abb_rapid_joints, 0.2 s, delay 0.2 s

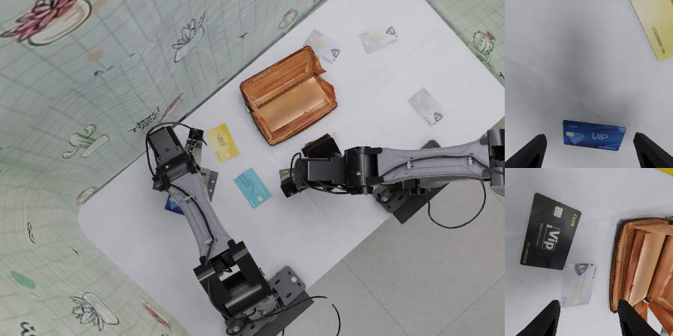R joints 51 70 44 -49 18 -33, 184 -77 80, 38 -1 -93, 92 -15 38, 58. L joints -11 105 74 -57 -4 42, 333 185 47, 3 7 -100, -80 -60 -7, 86. Camera 173 115 1280, 7 -5 -100, -65 -76 0
T_ROB_R: MoveAbsJ [50.6,70.1,43.9,-48.9,17.8,-32.6], vmax, fine, tool0;
T_ROB_R: g_MoveTo 58.5;
T_ROB_L: MoveAbsJ [-10.7,105.4,74.1,-56.8,-3.7,42.3], vmax, fine, tool0;
T_ROB_L: g_MoveTo 86.5;

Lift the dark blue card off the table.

T_ROB_R: MoveAbsJ [57.0,80.8,51.2,-51.9,14.0,-68.5], vmax, fine, tool0;
T_ROB_R: g_MoveTo 81.4;
T_ROB_L: MoveAbsJ [-8.6,107.2,70.0,-56.2,-7.0,49.0], vmax, fine, tool0;
T_ROB_L: g_MoveTo 92.0;
